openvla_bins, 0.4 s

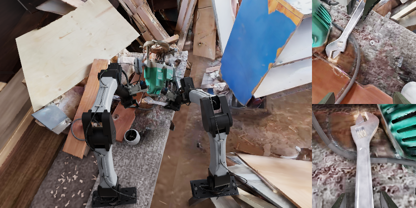R 62 0 1121, -66 23 71, 29 -80 52, 43. L -104 -17 984, 50 38 78, 23 81 -54, 71. Camera 973, -2 -53 -85

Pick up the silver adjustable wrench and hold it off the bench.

127 127 127 130 126 126 0 128 128 128 128 128 128 196
